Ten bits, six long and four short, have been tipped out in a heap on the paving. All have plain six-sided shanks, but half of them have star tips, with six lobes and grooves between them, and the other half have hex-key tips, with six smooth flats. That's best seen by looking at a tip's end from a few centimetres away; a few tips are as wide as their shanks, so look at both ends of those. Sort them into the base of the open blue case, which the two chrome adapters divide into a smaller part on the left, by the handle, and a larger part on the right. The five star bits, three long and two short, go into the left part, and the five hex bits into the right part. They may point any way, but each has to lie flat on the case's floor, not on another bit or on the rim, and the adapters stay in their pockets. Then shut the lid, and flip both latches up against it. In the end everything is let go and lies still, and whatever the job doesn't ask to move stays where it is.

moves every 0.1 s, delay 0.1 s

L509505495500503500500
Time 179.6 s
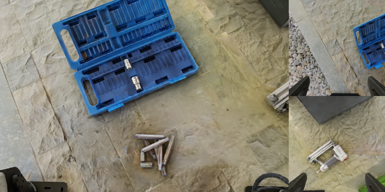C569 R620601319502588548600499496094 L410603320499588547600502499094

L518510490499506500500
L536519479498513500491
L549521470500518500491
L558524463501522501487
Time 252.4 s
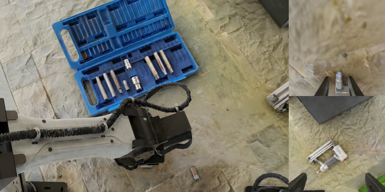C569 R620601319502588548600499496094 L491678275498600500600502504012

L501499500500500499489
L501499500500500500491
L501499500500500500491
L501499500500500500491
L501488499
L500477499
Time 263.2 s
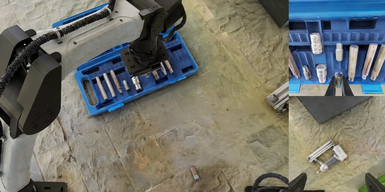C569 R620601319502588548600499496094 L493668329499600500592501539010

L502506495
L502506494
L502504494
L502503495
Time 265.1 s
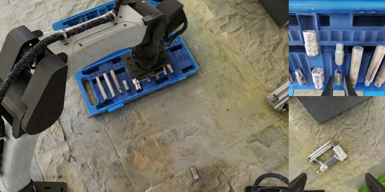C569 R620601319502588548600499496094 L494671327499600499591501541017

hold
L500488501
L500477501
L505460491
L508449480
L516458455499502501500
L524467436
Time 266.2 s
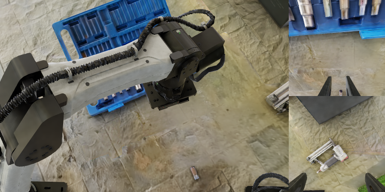C569 R620601319502588548600499496094 L508662301497600498595504532024

L527484435502495498505
L529483435503496497500
L529487437502496497506
L530490440502495497500
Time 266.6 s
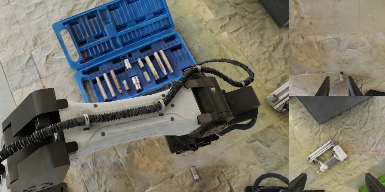C569 R620601319502588548600499496094 L517662278495600498596505529030

L522507461502494497500
L512528479501494499500
L502542496501494500500
L500545505501494500500
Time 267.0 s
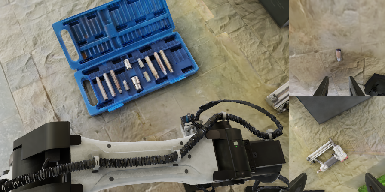C569 R620601319502588548600499496094 L522668263497600499596503529033

L502535508501496498500
L505524510502496496500
L504513509502497496500
L503506509501497498500
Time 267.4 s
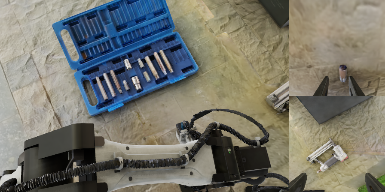C569 R620601319502588548600499496094 L522677263497600499595503530033

L502502508501497499500
L500501508501497499500
L500500508501497499500
L500500507501497499500
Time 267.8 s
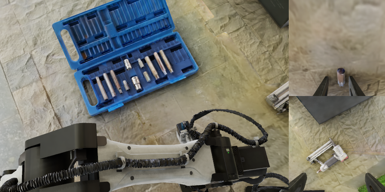C569 R620601319502588548600499496094 L523678263498600499595502530033

L499500506
L498500504
L498500502
L498500501
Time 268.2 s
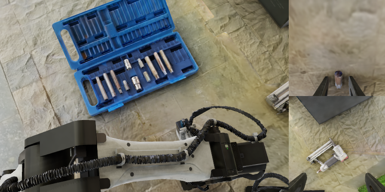C569 R620601319502588548600499496094 L523678264499600499595502532033

hold
hold
L500498501
L500498501
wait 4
L500498500500500500468
L500498500500500500468
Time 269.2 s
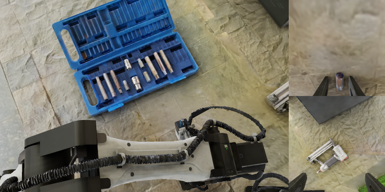C569 R620601319502588548600499496094 L523678265498600500594502533014

L500498500500500500487
L500498500500500500491
L500498500500500500491
L500498500500500500491
L500486500
L500474500
L499451502
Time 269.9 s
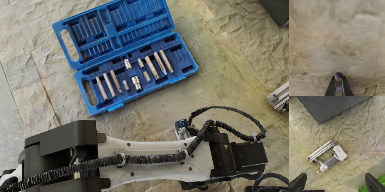C569 R620601319502588548600499496094 L522678265498600500594502533010

L499430504
L483433523
L464447540500499500491
L446471555499499503491
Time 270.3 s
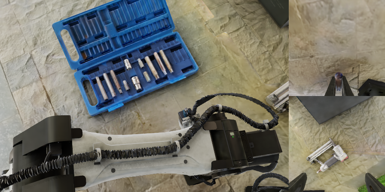C569 R620601319502588548600499496094 L522660271502600501593497536010

L440489559499500504491
L442498557498503504491
L447498555499505502491
L452494556500506500491
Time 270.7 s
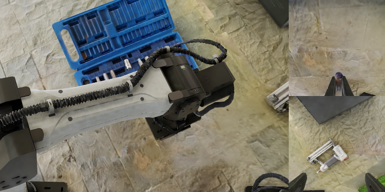C569 R620601319502588548600499496094 L503659294497600499590503543010

L453493557500507499491
L454493558501507498491
L454494558501507498491
L455494558501507498491
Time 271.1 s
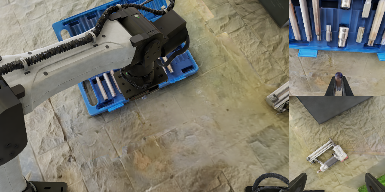C569 R620601319502588548600499496094 L487659315498600498589503546010

L458495560501507498491
L472513545500507499491
L483536527498508501491
L496545507496508502491
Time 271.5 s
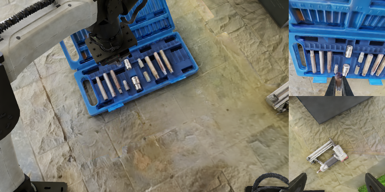C569 R620601319502588548600499496094 L474657331500600502588499547010

L507543500498508500491
L509529501500506499491
L510517503501505498491
L510511504501504498491
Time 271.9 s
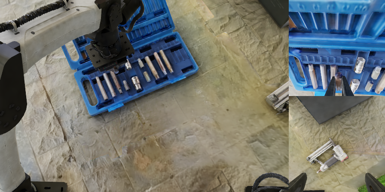C569 R620601319502588548600499496094 L473667331498600498590503544010

L509510502500504499491
L508510500500504499491
L508510500499504499491
L507509499499503499491
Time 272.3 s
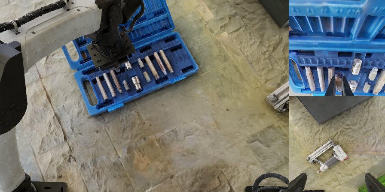C569 R620601319502588548600499496094 L473667332499600500590501543010

L505507498
L504503499
L502500499
hold
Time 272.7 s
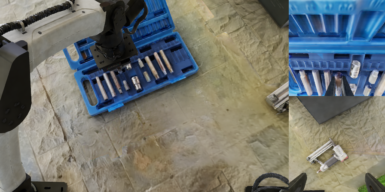C569 R620601319502588548600499496094 L475669332499600500591501541010

L501500498
hold
hold
hold
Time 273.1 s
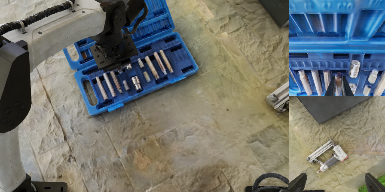C569 R620601319502588548600499496094 L475669332499600499591501541010

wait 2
L499504500
L499509500
L500508500
L501506501
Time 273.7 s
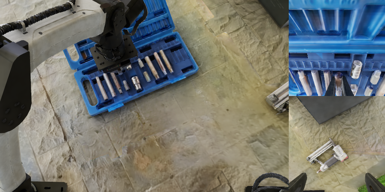C569 R620601319502588548600499496094 L475671331499600498591502541010

L501502503501500500514
L501501503501500500507
L501501502
L501501502
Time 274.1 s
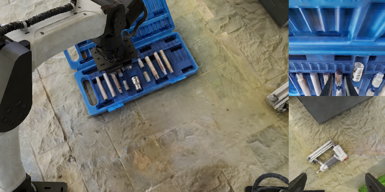C569 R620601319502588548600499496094 L475671332499600499591501541017

hold
hold
hold
L500487501
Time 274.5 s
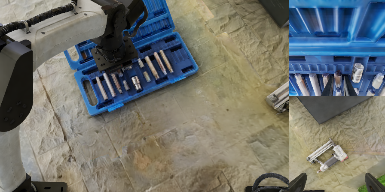C569 R620601319502588548600499496094 L475672332499600498591501541017

L500474501
L488457503506508502500
L475442503511516505500
L449447504523531507493
L427454507534543508493
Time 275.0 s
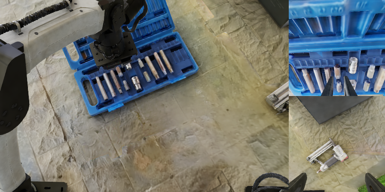C569 R620601319502588548600499496094 L472663332499600506596499528014

L413468512542551505494
L416473528549556501500
L427473539553559493500
L438470543555564487500
